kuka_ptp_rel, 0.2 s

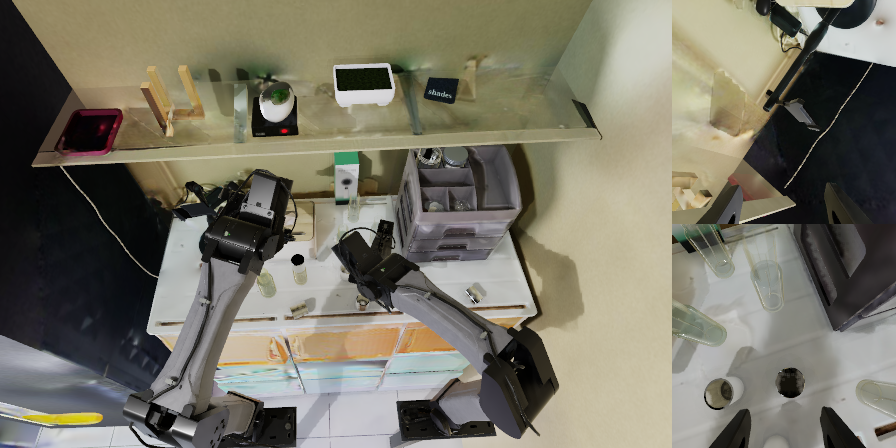R joints 38 82 64 -46 31 49, 310 -82 108, 59 -17 -79, -31 -95 -2, 49. L joints -21 80 96 -68 -49 96, 336 233 311, 64 58 -50, -75 37 -54, 57. Camera -86 33 903, 55 -3 -84, -5 -100 0

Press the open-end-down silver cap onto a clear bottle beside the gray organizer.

R: PTP_REL {A1 0.40, A2 0.87, A3 -2.20, A4 2.30, A5 0.13, A6 0.64}
R: GRIP(48.6)
L: PTP_REL {A1 0.13, A2 -0.03, A3 0.05, A4 0.13, A5 0.06, A6 0.32}
L: GRIP(58.2)
